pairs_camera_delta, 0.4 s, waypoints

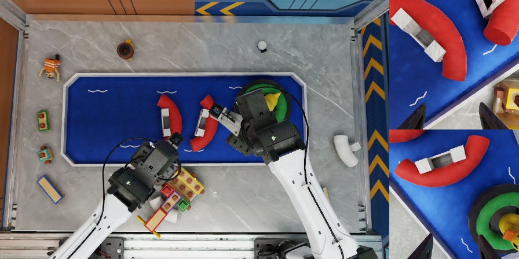R 124 4 731, -15 -5 99, 54 -84 4, 53. L -109 79 771, 5 -22 98, 74 66 11, 68. Camera 860, 1 -10 -100

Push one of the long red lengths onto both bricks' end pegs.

R: position x=+3 y=+17 z=-5 rotation rx=-3.0 ry=+0.1 rz=+1.4 grip=+1 | L: position x=+7 y=-12 z=+9 rotation rx=+1.3 ry=+6.1 rz=+8.1 grip=+1
